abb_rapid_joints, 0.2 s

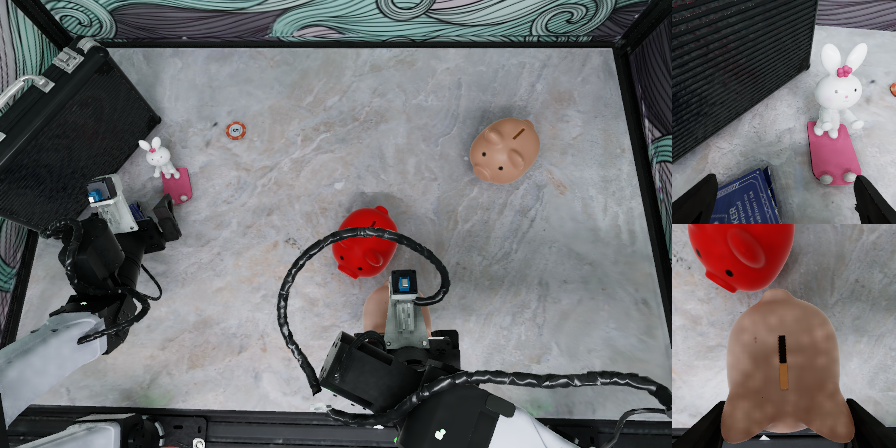R joints 66 80 65 -66 20 61, 157 -92 137, 37 -2 -93, 4 -100 4, 82. L joints 4 89 23 34 -9 -5, 374 349 56, 83 20 -51, 24 -97 0, 98. Camera 137 -17 758, 29 3 -96, 2 -100 -2
T_ROB_R: MoveAbsJ [65.8,80.5,64.7,-66.4,20.0,61.3], vmax, fine, tool0;
T_ROB_R: g_MoveTo 82.2;
T_ROB_L: MoveAbsJ [3.8,88.5,23.1,34.1,-9.1,-4.7], vmax, fine, tool0;
T_ROB_L: g_MoveTo 98.2;

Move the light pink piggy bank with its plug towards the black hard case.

T_ROB_R: MoveAbsJ [72.5,91.5,76.0,-61.4,19.1,53.0], vmax, fine, tool0;
T_ROB_R: g_MoveTo 41.4;
